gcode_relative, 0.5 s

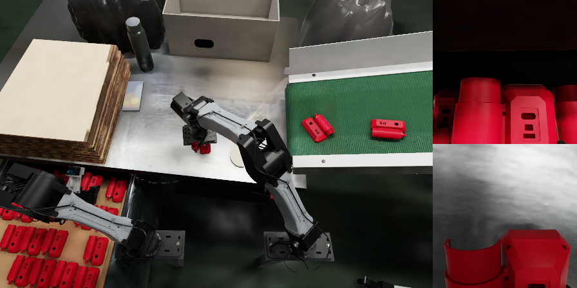R 357 88 41, 16 1 -99, 9 -100 1, 70. L 213 512 -72, 70 -9 -71, -11 -99 1, 70. Camera -106 30 889, 47 0 -88, 1 -100 1

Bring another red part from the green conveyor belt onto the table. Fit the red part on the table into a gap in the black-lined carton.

T1 G91 G1 X0.0 Y0.0 Z0.0 A0.0 B0.0 C0.0 S56.3
T2 G91 G1 X0.1 Y-1.1 Z-4.8 A0.0 B0.0 C0.0 S56.2
